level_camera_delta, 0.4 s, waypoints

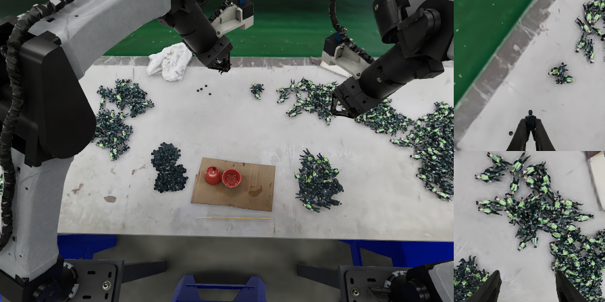R 233 471 286, -13 98 16, 81 2 58, 59. L -15 483 393, 41 91 6, 55 -20 -81, 12. Camera 548, -2 93 36, 100 2 0

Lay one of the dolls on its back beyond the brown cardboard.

R451481492523483534501 L504471472477481465488
